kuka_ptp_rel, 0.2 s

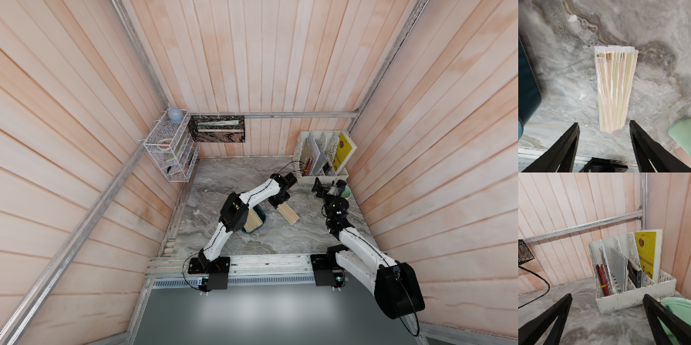R joints 10 52 17 38 16 12, 334 -295 251, 99 -11 5, -10 -97 -22, 91. L joints -51 129 117 -70 0 -87, 294 -65 90, 7 -11 -99, 58 -80 13, 62. Camera -108 67 886, 62 -2 -78, -3 -100 1

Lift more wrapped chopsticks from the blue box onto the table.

L: PTP_REL {A1 3.83, A2 -7.21, A3 -8.62, A4 -0.77, A5 0.08, A6 4.15}
L: GRIP(61.6)
